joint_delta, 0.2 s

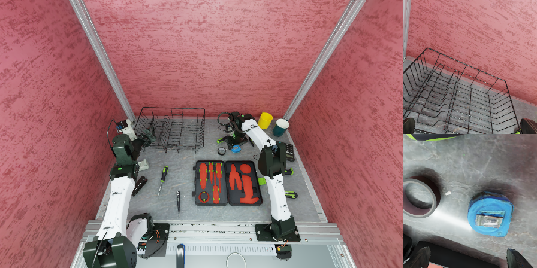R joints 19 137 128 -78 0 -6, 449 -150 71, 3 1 -100, 42 -91 0, 74. L joints 10 58 49 -2 12 -24, 368 330 312, 98 -4 -21, 5 -90 43, 99. Camera -113 58 898, 62 0 -78, 1 -100 1

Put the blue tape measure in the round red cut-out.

R485461461544496485501
